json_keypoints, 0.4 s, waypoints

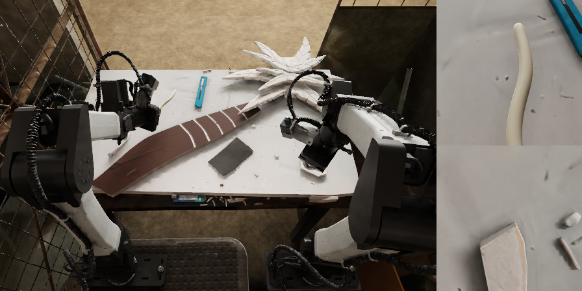R 267 -256 61, 16 -1 -99, 79 -59 13, 54. L 433 185 57, 71 -34 -62, -41 -91 3, 8. Camera -117 -8 705, 55 1 -84, 0 -100 -1
{"right": {"points": [247.4, -255.5, 179.4, 237.4, -234.3, 56.1, 295.9, -278.0, 65.9]}, "left": {"points": [348.6, 225.8, 132.1, 427.6, 172.6, 57.7, 439.0, 198.1, 56.8]}}

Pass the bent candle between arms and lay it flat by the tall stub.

{"right": {"points": [249.0, -257.1, 179.3, 240.3, -239.2, 55.4, 298.7, -282.6, 66.9]}, "left": {"points": [356.2, 224.5, 123.3, 451.0, 206.8, 51.0, 452.4, 229.2, 50.9]}}
